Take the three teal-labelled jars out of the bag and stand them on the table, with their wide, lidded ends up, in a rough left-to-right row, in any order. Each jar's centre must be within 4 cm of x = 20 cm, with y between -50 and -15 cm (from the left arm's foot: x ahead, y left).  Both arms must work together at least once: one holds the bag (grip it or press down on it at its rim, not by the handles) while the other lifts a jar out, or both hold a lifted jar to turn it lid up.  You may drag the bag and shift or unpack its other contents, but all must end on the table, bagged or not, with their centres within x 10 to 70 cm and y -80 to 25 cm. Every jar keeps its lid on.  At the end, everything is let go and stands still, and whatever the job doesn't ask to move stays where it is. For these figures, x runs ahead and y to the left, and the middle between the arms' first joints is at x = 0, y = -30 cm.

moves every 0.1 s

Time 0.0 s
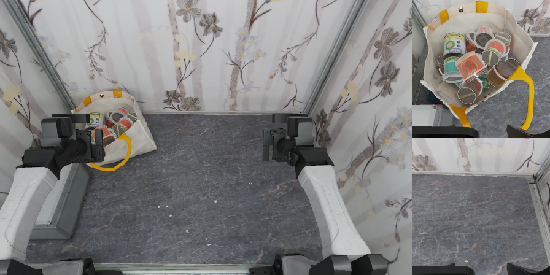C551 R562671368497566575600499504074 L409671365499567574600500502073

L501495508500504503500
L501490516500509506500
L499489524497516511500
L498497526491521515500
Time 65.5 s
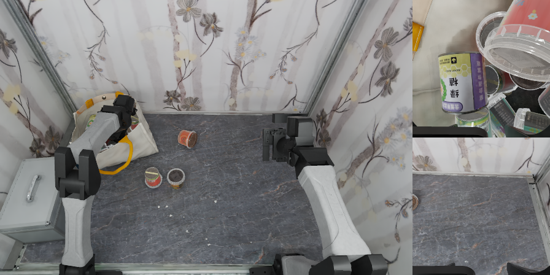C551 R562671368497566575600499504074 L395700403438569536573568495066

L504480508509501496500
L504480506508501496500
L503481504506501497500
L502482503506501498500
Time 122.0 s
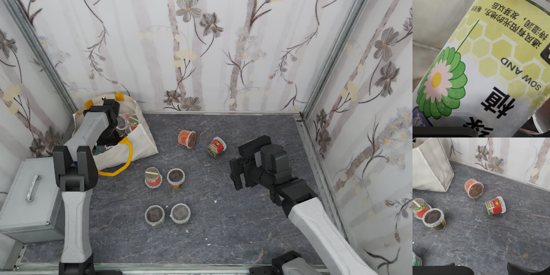C551 R532677353458555572587502550074 L392718400447583518571532563074

L499493498506501500500
L498497497503502500500
L498501496
L498504495
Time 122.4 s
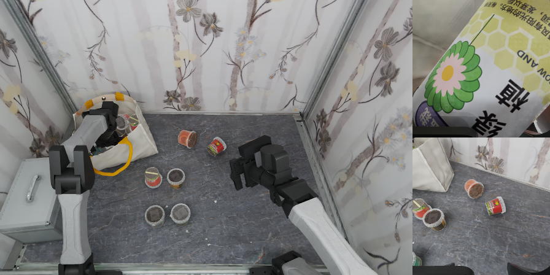C551 R532677353457554572587502550074 L391719400447582522570529565074

L498503495
L498503495
L499503495498502500500
L499503495498502500500
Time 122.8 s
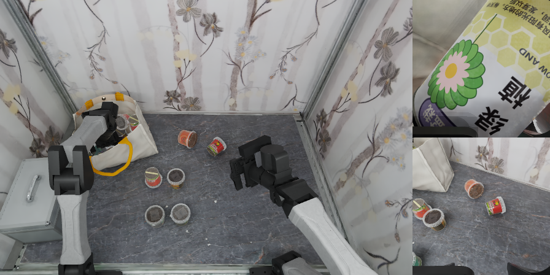C551 R532677353457554572587502550074 L391719400447581523570528565074

L499503495497502500460
L498503495497502500460
L503503497498503498460
L506504498498503497460
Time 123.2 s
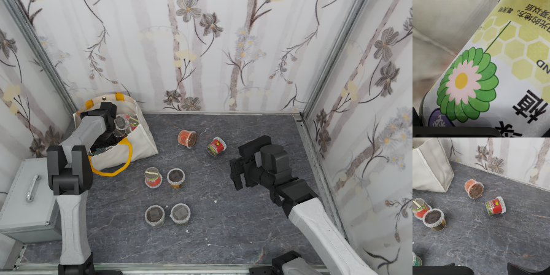C551 R532677353457554572587502550074 L389719400445580522569530566057

L506504497498503497460
L505503498498503498460
L505503498498503498490
L504503498498502498490
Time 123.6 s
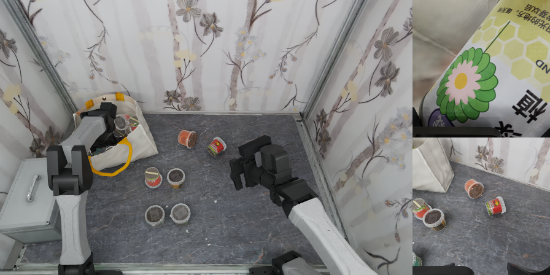C551 R532677353457554572587502550074 L389719400445580522570530565056

L504503498498502498490
L504503499
L504503499
L503503499
L503503499
L503502499
L503502499
L503503499
L503502499
L503502499
L503503499
R491499500498500506500 L505492497
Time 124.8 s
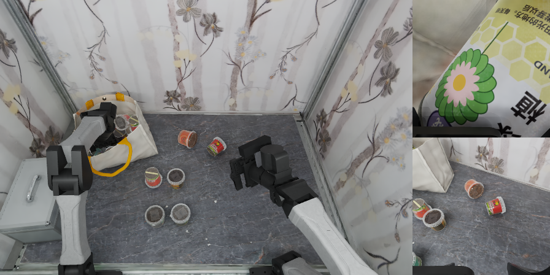C551 R532677353457554572587502549074 L389719399445581522570530565056

R482498500496501513500 L507482496
R470496501493502522500 L510472497502501498490
R459496500489501529500 L512463502506501499490
R449500497483500534500 L514453510511501499490
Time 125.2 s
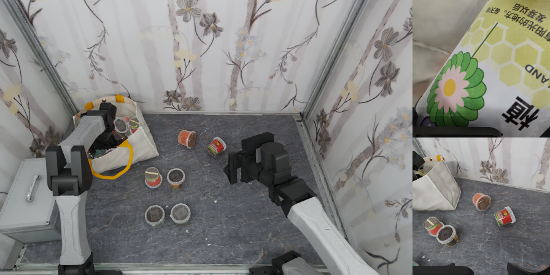C551 R525672356449545574586521547074 L391718396449584518573531562056

R445504495478499536500 L516444513514501500490
R443505493474497537500 L517437516516501501490
R443507491471496536500 L517433520519501501490
R443507491468495534500 L516430522521500500490
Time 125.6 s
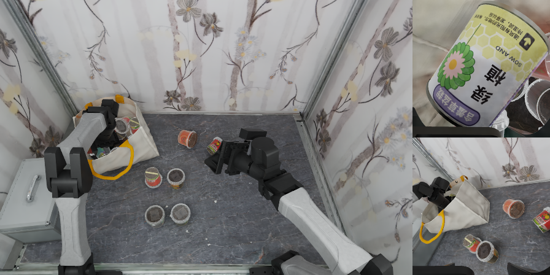C551 R507667357433533566570558542074 L396711395452585521576528559056

R444507491467495533500 L515427522522500500490
R451510496473496525500 L514425520523499500490
R458512501478497517500 L515424518523499500490
R474514500484498509500 L518418515524499499490
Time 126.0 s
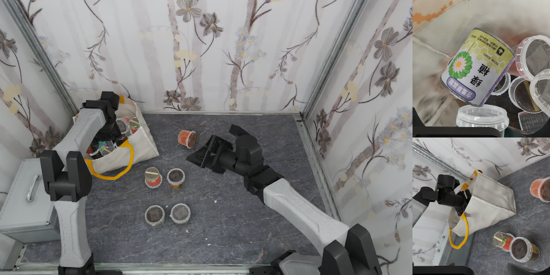C551 R493668357424530557552580528074 L401701396456585529579522557056

R486509500490499505500 L520413514526500499490
R493503499495499503500 L525403510528500497490
R494503499497498502500 L528395505530501496490
R494504499498498501500 L529390500532502495490
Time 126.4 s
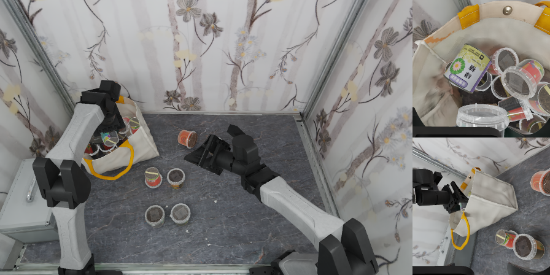C551 R491669357423530557550583524074 L411683397462581544584510554056

R494505499498498501500 L529389495532502494490
R496505499 L529392489530503494490
R497504499 L529396486530504494490
R499502499 L535408485528510496490
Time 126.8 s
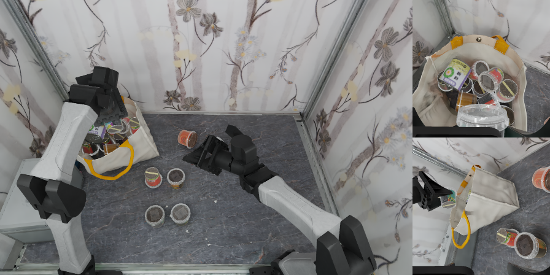C551 R490670357422530555549584523074 L422660393472573563589495545056

L539417484526515499490
L544449489518522504490
L545483491509527509490
L544511489501530511490
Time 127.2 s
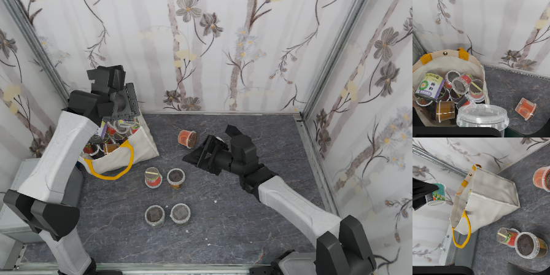C551 R490670357422530555549584524074 L439651390491564576598494516056

L545523485497532511490
L544517477500533507490
L545505473505535503490
L542496469510535500490
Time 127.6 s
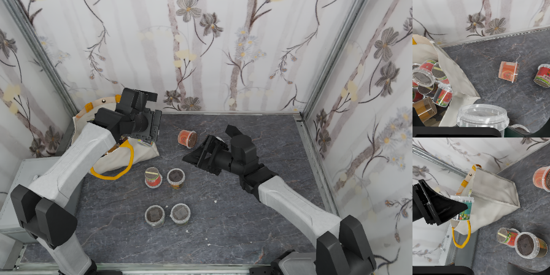C551 R490670357422530555549584524074 L454669383514572567597503476056

L540493468513536497490
L536494468517535496490
L535496468519535496490
L534495467520533496490
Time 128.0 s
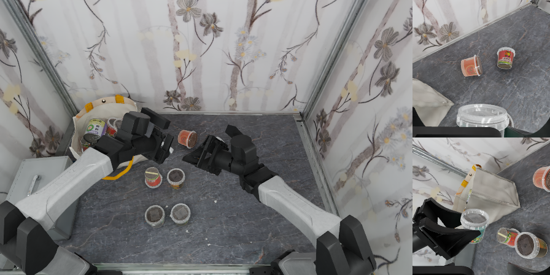C551 R490670357422530555549584524074 L467677371544564563580504440056

L535493467521532496490
L531488473518525496490
L526483479516519496490
L516477491513510496490
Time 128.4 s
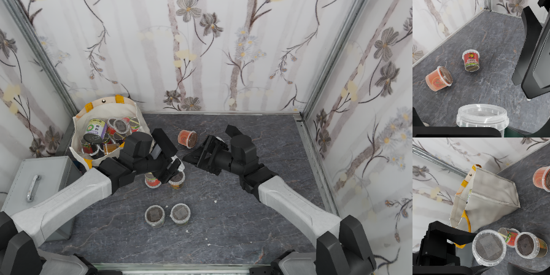C551 R490670357422530555549584524074 L477683361563557553557511419056

L508473500510503496490
L503470506509498495490
L502469508508496495490
L501470508508495495490
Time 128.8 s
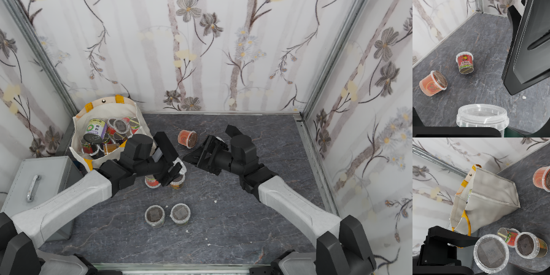C551 R490670357422530555549584524074 L478683360566556551553513416056

L501470508507495495490
L500473507506495495490
L500479507504495496490
L500484507503496497490
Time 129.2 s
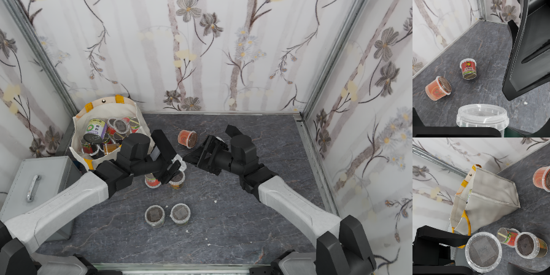C551 R490670357422530555549584524074 L478678360566551554555515418056

L500489506502497498490
L500493503
L500497501
L501498500
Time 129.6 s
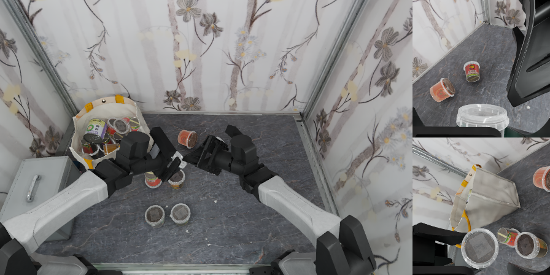C551 R490670357422530555549584524074 L478676361566550556558515420056

hold
hold
hold
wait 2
R494503501499500502500
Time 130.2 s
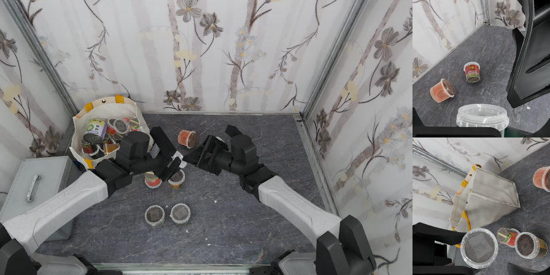C551 R490669357422529555549584524074 L478676361566550556558515420056

R488505503497500504500
R484510503495500504500
R484513504493500503500
R486511505495501502500
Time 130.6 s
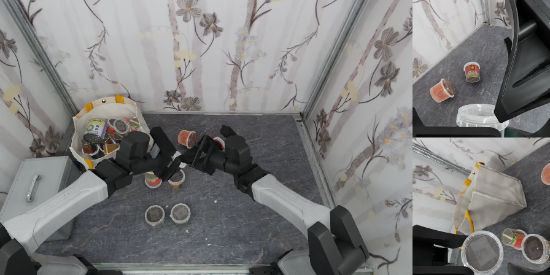C551 R485672358420528553545586523074 L478676361566550556557515420056

R487507508497501502500
R488503509
R488501511
R487497512
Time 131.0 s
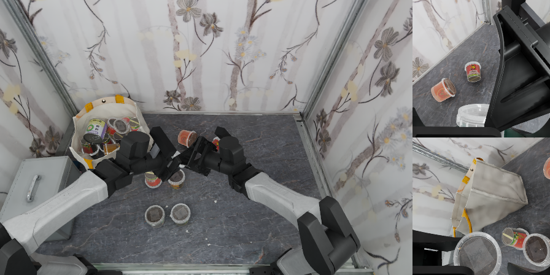C551 R481675359419528551544587522074 L478676362565550557558516420056

R487498513
R491497511500503500500
R496495509500503500500
R498495508500503500500
